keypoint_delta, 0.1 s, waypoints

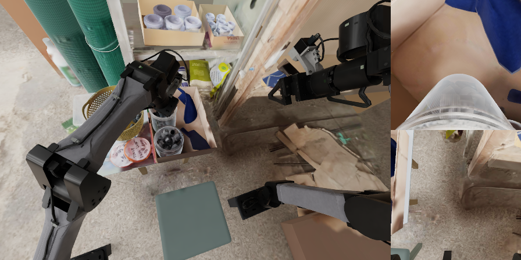R 317 315 306, -14 88 45, 95 -1 31, 92. L -34 506 344, 14 93 33, 89 3 -46, 36. Camera 623, 14 88 45, 99 -16 0

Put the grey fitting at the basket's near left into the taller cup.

R500500500 L498462491500496510508496505
